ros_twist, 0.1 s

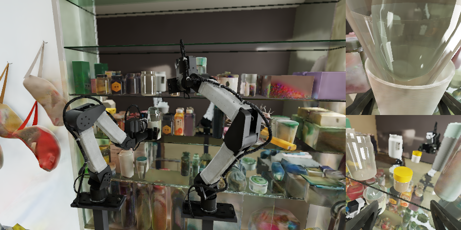R 263 -86 585, 96 27 -12, 28 -95 12, 82. L 361 83 325, 96 -27 0, -27 -96 2, 91. Camera -650 -167 637, 97 12 -21, 12 -99 0

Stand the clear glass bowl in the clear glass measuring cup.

right_twist: {linear: {x: 0.030, y: 0.019, z: 0.018}, angular: {x: 0.15, y: 0.08, z: -0.08}}
right_gripper: {position: 0.082}
left_twist: {linear: {x: -0.005, y: 0.002, z: -0.002}, angular: {x: 0.02, y: 0.03, z: -0.01}}
left_gripper: {position: 0.075}
